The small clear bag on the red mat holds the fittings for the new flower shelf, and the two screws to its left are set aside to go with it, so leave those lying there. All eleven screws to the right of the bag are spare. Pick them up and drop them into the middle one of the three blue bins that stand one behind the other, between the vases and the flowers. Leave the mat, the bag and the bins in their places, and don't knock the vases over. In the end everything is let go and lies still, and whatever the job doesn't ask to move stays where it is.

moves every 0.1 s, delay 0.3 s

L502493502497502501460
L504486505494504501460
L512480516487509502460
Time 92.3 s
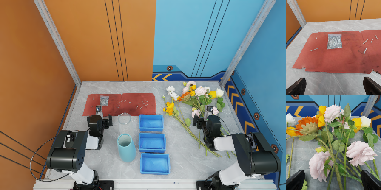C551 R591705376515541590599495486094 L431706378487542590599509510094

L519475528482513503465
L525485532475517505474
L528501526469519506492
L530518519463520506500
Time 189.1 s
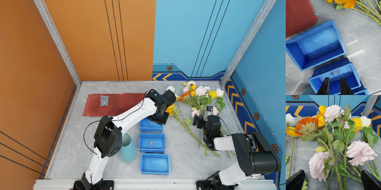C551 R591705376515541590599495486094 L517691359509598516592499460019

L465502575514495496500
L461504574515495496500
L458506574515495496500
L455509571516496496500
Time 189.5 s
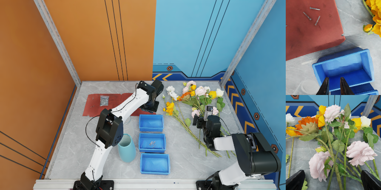C551 R591705376515541590599495486094 L504696380505598521595501470019

L453512569515496496500
L453516564514496497500
L455520561514496497500
L464524552512498497500
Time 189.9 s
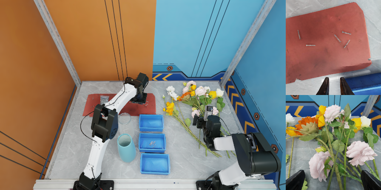C551 R591705376515541590599495486094 L488700400506595531598501479019

L473524544511499496500
L486521535510500497500
L496518527509501497500
L502509520508502497500
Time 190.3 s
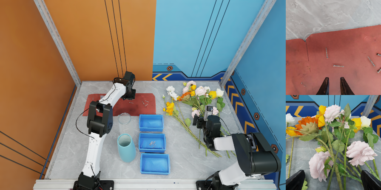C551 R591705376515541590599495486094 L470710416504592540599501488019

L504501516507502498500
L503496514506502498500
L503495513505502498500
L502495511505502498500
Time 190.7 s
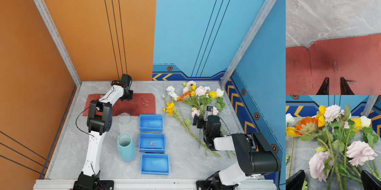C551 R591705376515541590599495486094 L468716420504591542599501488019

L502495511505502498500
L502494511505502499500
L501495511505501499500
L501495511504501499500
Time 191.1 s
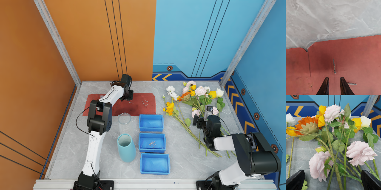C551 R591705376515541590599495486094 L469716420505590543599500488019

L501495510504501499500
L501495510504501499500
L501494511505501499500
L501494511505501499500
L501494511505501499500
L501494511505501499500
L501494511505501499500
L501494509504501499500
L500496507503501499500
L500497505
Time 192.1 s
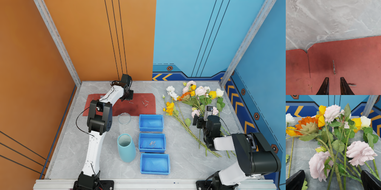C551 R591705376515541590599495486094 L469716421505590544599500487019

L500497504
L500498503
L500498503
L500498503
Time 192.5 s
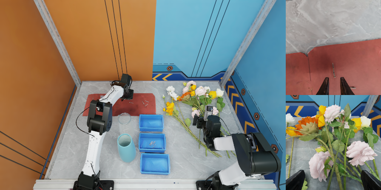C551 R591705376515541590599495486094 L469715422506589546599500486019

L500498503
L500498503
L499500505
L499503506501499501500
L499502507
L499502507
L499501507
L498500507501499501500
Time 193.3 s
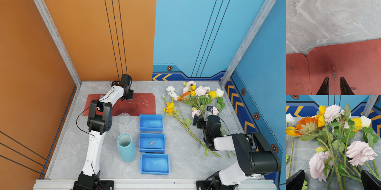C551 R591705376515541590599495486094 L469717423506589545599500486019

L498501506
L498502504
L497504501499499502500
L497505501
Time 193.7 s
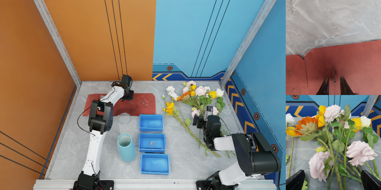C551 R591705376515541590599495486094 L469719424506589545599500486019

L497505501
L497505500
L497504500499499502500
L497505500
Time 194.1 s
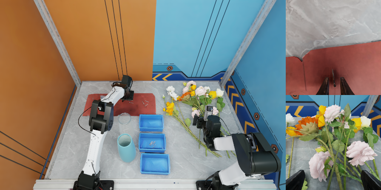C551 R591705376515541590599495486094 L469721424506589544599500486019

L496507499
L496509499498499502500
L496511498498499502500
L496514497497499502500
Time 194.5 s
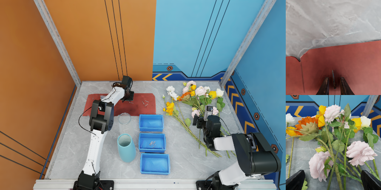C551 R591705376515541590599495486094 L469722424506590544599500486019

L500500500500500500500
hold
hold
hold
L500506499
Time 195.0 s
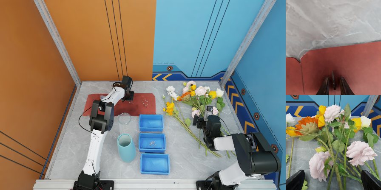C551 R591705376515541590599495486094 L470722424506589544599500486019

L499512498498500501500
L499512497498500501495
L499511496497500501495
L499511496497500501494
L499511495497500501494
L499511495497500501495
L499511495497500501495
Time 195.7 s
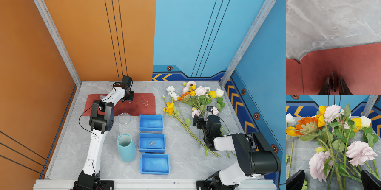C551 R591705376515541590599495486094 L470722425506589545599500486014

L499511495496500501495
L500511494496500500495
L500511494496500500500
L500511494496500500500
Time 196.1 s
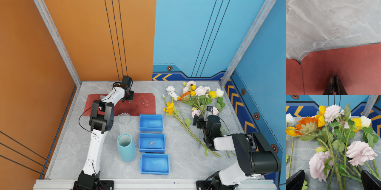C551 R591705376515541590599495486094 L469722425506589545599501486002

L500511494496500500500
L500511494496500500507
L501494495497500500500
L501476496498500500500
L500464491
L500453488
L499451482
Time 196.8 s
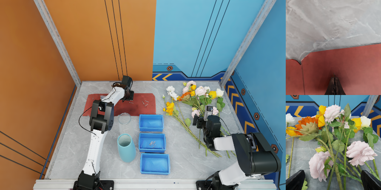C551 R591705376515541590599495486094 L469722425505589545599501486002

L499442481
L500441485505500498500
L501450487504500499500
L502466490
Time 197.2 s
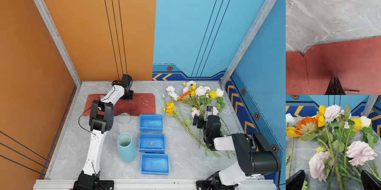C551 R591705376515541590599495486094 L468716421504591540599501486002

L502478491
L501481492
L501480494
L500480496
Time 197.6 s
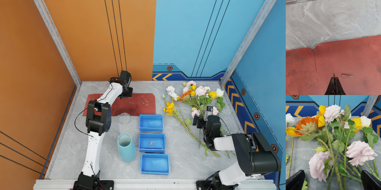C551 R591705376515541590599495486094 L468709419505590542599501486002

L500480497503500499500
L501481497503500499500
L502481497503500499500
L502480499504500499500
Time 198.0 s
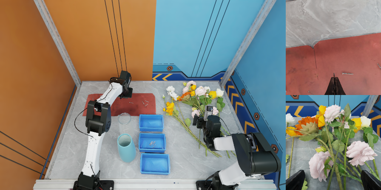C551 R591705376515541590599495486094 L468709419505591542599501486002

L502480499504500499500
L502480499504500499500
L502479500504500499500
L501479501504500499500
